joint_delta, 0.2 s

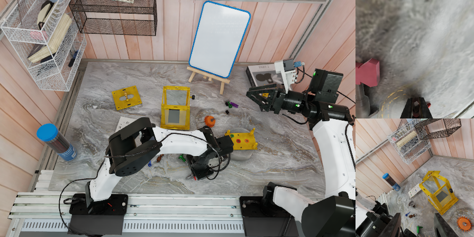R joints -12 61 60 -35 -74 -6, 268 -192 342, 41 90 -17, 75 -44 -49, 38. L joints -70 120 84 -55 4 -3, 121 -53 15, -8 2 -100, -91 -40 6, 7. Camera -151 41 839, 54 -2 -84, 1 -100 2

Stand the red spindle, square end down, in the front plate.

R500500500500500500501 L499486516471498499493
